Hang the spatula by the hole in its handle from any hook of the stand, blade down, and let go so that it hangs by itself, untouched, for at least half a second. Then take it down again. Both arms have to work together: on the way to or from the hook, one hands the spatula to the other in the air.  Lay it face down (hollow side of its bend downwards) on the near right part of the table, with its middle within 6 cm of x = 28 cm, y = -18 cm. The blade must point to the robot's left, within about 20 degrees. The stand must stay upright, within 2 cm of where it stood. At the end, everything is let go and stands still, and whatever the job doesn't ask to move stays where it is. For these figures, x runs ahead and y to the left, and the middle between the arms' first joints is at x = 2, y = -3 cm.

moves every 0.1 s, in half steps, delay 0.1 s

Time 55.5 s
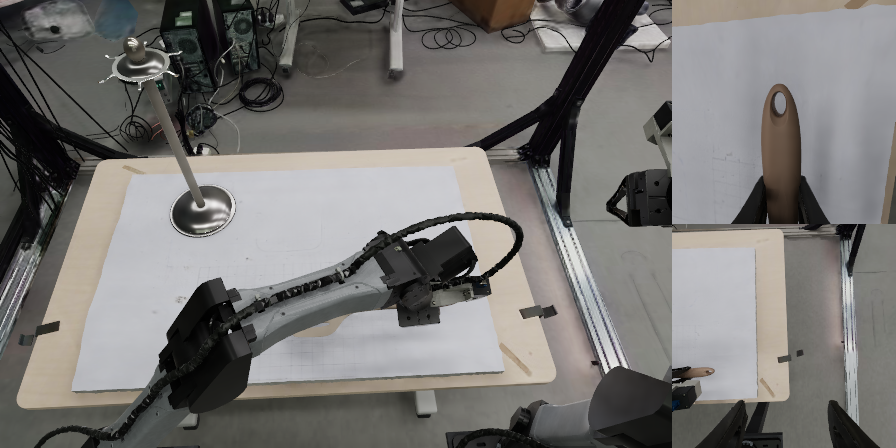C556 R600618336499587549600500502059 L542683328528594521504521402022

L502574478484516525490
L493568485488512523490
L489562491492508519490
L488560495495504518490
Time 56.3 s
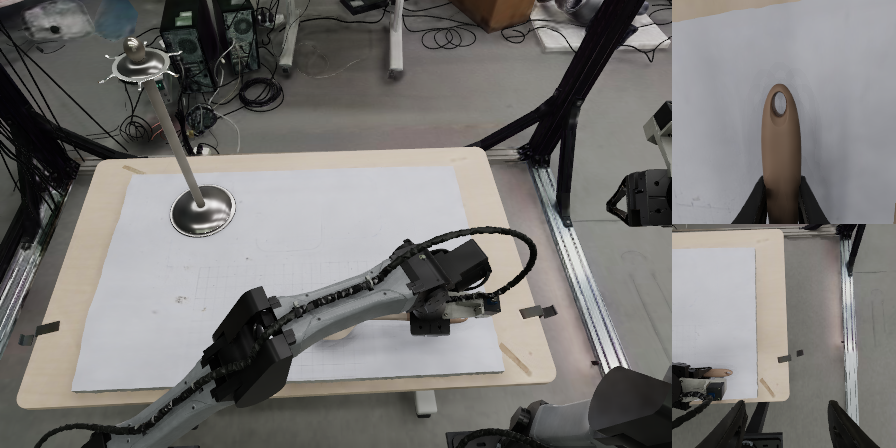C556 R600618336499587549600500502059 L546693326524596514498515401022

L490552499497502514490
L488552499497502512490
L486548497497502512490
L486544497499502512490
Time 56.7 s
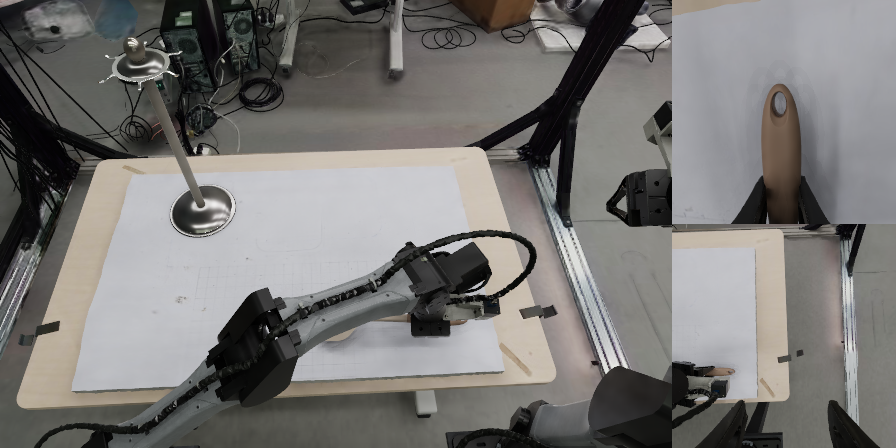C556 R600618336499587549600500502059 L547696327524596514498515401022

L484544497497502512490
L482544495497502514490
L480544494497502514490
L478544494497502516490
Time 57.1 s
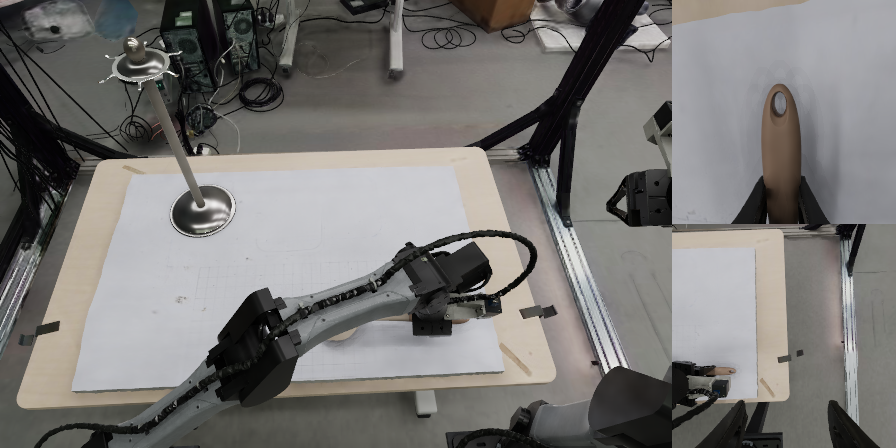C556 R600618336499587549600500502059 L547696327525596514498515401022

L478544494497502516490
L478544494497502516490
L478544494497502516490
L478544494497502516490
L480538494497502514490
L484524497497502510490
L488510501500500506490
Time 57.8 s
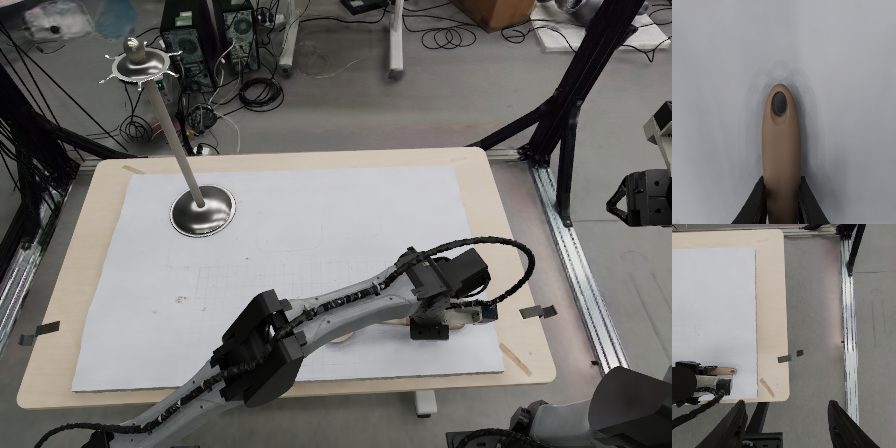C556 R600618336499587549600500502059 L546700326521597513496514401022

L490508501
L490510501
L490508501
L490508501
L490508501
L490508501
L490510501
L490508499
L490508501
L490510501
L490510501
L490508501
L490508501
L490508501
L490508501500500506534
L490508501500500506534
L490508499500500504527
